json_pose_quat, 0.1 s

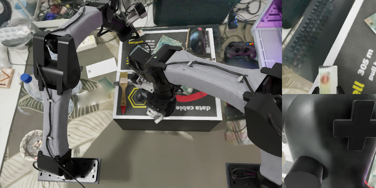R 230 -10 50, -2 -3 -100, 87 -49 -1, 73. L 539 108 15, 25 -51 -82, -88 -47 3, 21. Camera 1 -4 701, 36 11 -93, 4 -99 -10
{"right": {"position": [0.230, -0.010, 0.050], "rotation": [0.005, 0.864, 0.504, -0.017], "gripper": 0.073}, "left": {"position": [0.539, 0.108, 0.015], "rotation": [0.165, 0.819, -0.489, 0.250], "gripper": 0.021}}

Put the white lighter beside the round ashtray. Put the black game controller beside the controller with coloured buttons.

{"right": {"position": [0.235, -0.004, 0.059], "rotation": [-0.001, 0.864, 0.504, -0.005], "gripper": 0.066}, "left": {"position": [0.536, 0.118, 0.045], "rotation": [0.159, 0.820, -0.491, 0.250], "gripper": 0.014}}
